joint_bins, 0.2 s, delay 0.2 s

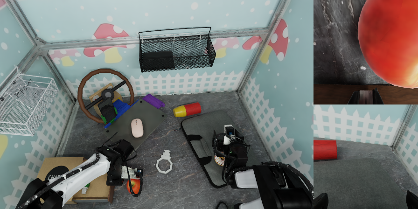R joints -1 88 12 67 6 -9, 366 -333 117, 98 -13 -17, -10 -98 18, 92. L joints -33 85 49 -57 -5 60, 193 200 47, 1 10 -99, -100 3 0, 16. Camera -50 1 861, 64 0 -77, -4 -100 -3

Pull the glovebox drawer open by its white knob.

128 128 128 128 128 128 255 128 128 127 128 128 128 0
